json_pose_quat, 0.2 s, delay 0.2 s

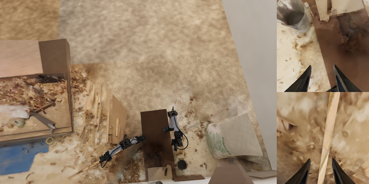R 81 -645 61, 6 -20 -98, -96 -27 0, 49. L 227 164 166, 42 -25 -87, -50 -86 1, 52. Camera 186 -283 2440, -31 11 -94, 33 94 0
{"right": {"position": [0.081, -0.645, 0.061], "rotation": [0.063, 0.792, -0.602, 0.085], "gripper": 0.049}, "left": {"position": [0.227, 0.164, 0.166], "rotation": [0.070, 0.934, -0.252, 0.243], "gripper": 0.052}}

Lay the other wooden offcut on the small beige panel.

{"right": {"position": [0.142, -0.663, 0.107], "rotation": [0.051, 0.895, -0.419, 0.147], "gripper": 0.060}, "left": {"rotation": [0.071, 0.934, -0.252, 0.243], "gripper": 0.053}}
